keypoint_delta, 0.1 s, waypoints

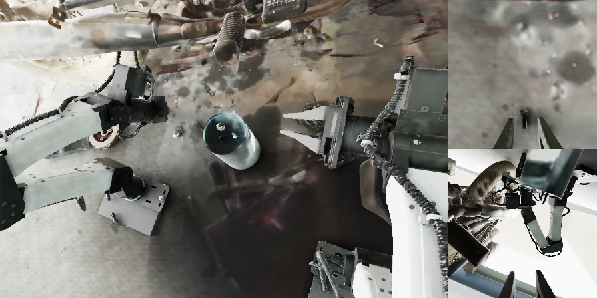R -36 468 172, -94 14 31, -25 32 -91, 22. L -403 693 336, -1 92 38, 100 1 1, 25. Camera 712, -29 92 27, 95 30 0

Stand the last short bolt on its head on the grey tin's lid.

R500500499502499506499502498 L501500503497498504506499504
